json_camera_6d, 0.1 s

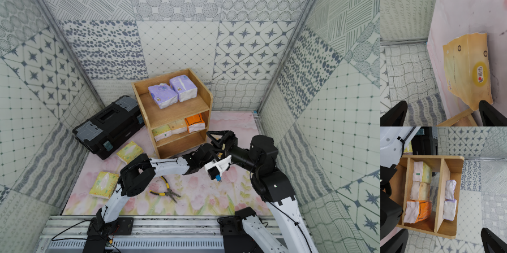R 79 61 592, -76 -35 55, -17 -71 -68, 90. L 155 129 896, 62 -24 75, -30 81 51, 90. Camera 881, 0 -63 -78
{"right": {"position": [0.079, 0.061, 0.592], "rotation": [-0.633, 0.606, -0.481, -0.168, -0.714, -0.679], "gripper": 0.090}, "left": {"position": [0.155, 0.129, 0.896], "rotation": [0.721, 0.542, -0.432, -0.302, 0.807, 0.507], "gripper": 0.090}}

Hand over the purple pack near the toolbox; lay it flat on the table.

{"right": {"position": [0.079, 0.064, 0.597], "rotation": [-0.640, 0.596, -0.486, -0.173, -0.728, -0.664], "gripper": 0.091}, "left": {"position": [0.144, 0.126, 0.888], "rotation": [0.744, 0.527, -0.411, -0.314, 0.819, 0.481], "gripper": 0.091}}
